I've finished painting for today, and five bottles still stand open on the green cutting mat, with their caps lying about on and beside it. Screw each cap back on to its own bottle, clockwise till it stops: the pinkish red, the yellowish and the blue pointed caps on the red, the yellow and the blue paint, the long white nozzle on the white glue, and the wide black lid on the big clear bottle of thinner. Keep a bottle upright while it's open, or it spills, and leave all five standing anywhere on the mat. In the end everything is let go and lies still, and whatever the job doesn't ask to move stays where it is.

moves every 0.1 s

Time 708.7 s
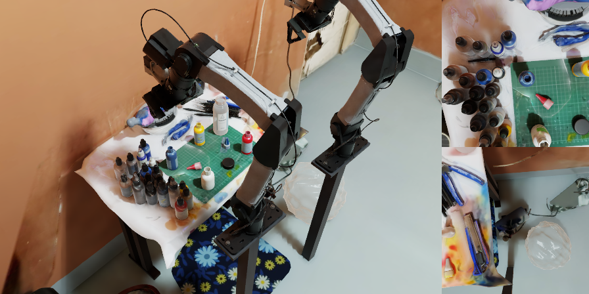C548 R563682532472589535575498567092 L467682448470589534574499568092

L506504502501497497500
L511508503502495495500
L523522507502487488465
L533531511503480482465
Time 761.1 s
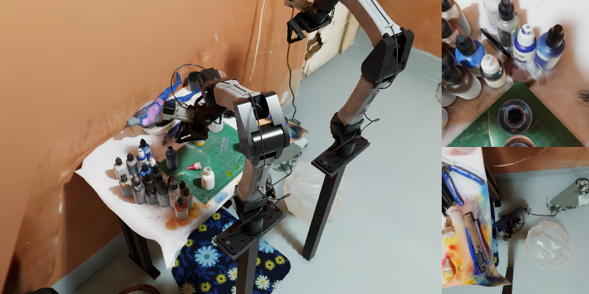C548 R563682532472589534575498566092 L468726461434575497494498600020

L494498495497498504490
L495498495497498504490
L495499496497498503490
L495499495497498503490
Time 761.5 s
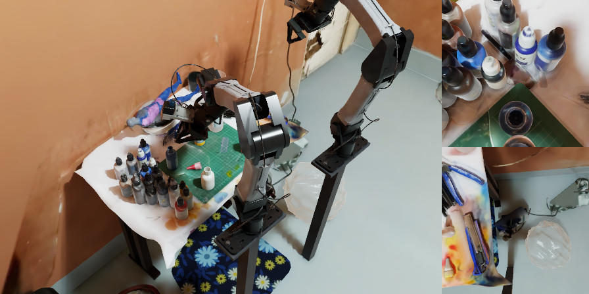C548 R563682532472589534575498566092 L468726461433574497493498600020

L495499496497499503490
L495498496497499503490
L495498496497499503490
L495498496497499503490
L495498496497499503490
L495498496497499503490
L496498496497499503490
L496498496497499503490
L496499496498499502490
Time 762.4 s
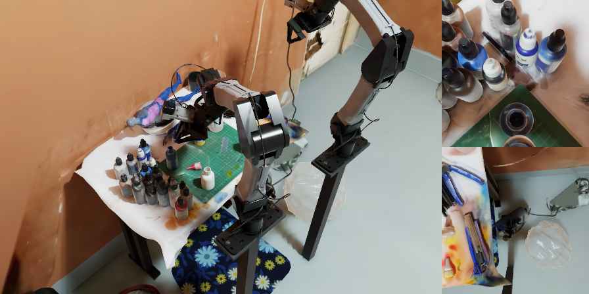C548 R563682532472589534575498566092 L467726461433574496493498600020

L496499496498499502490
L497499497498499502490
L498499497498499502490
L497499497498499502490
L497499497
L497500497
L497500497
L497500497
L498500497
L498500497
L498500498
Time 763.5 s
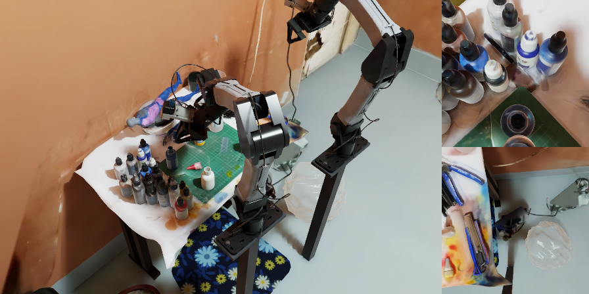C548 R563682532472589534575498566092 L467725460432573496492499600020

L498500498
L498500498
L498499498
L498499498
L499499498
hold
L496501498
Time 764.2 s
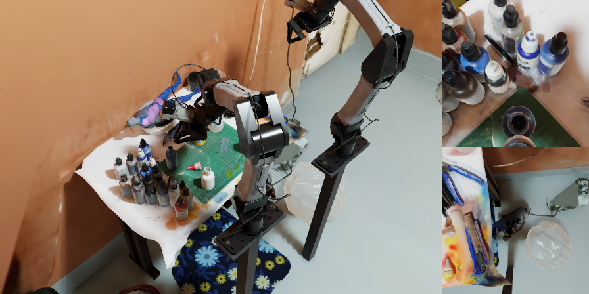C548 R563682532472589534575498566092 L467726460432573495492500600020

L493503497498500501490
L490507497497500501490
L487510495495500501490
L487511494495501501490
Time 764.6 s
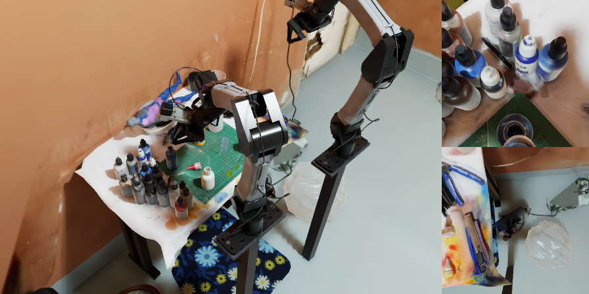C548 R563682532472589534575498566092 L465727461431572495492499600020

L488510494495501501490
L492508494496501500490
L495507495496501500490
L497504496
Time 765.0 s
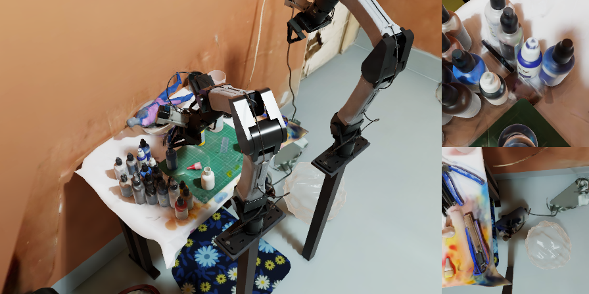C548 R563682532472589534575498566092 L463730460431572494492501600020

L498503497
L498501498
L498501498
L498500498
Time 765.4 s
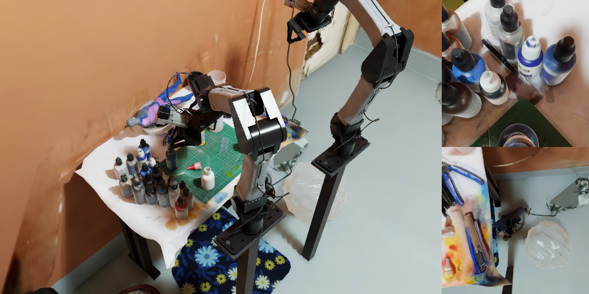C548 R563682532472589534575498566092 L463731460431572494493501600020

L498500498
L498500498
L498500498
L498500498
L498500498
L498500498
L498499498
L499499498
L499500498
